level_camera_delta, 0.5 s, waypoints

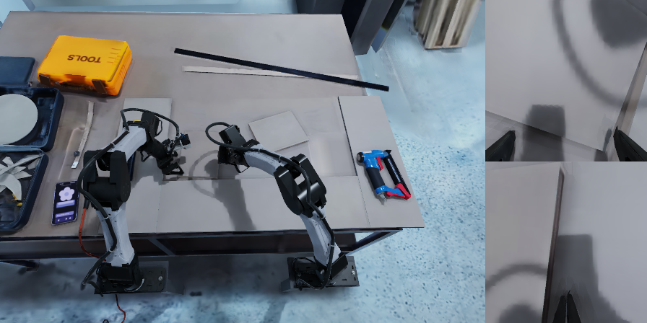R -58 972 529, -35 86 38, 93 35 8, 0. L -239 962 496, 48 88 -2, 35 -21 -91, 92. Camera 985, 1 89 47, 100 -1 0

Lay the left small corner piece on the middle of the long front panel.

R501497498499500500500 L500498500500500500499
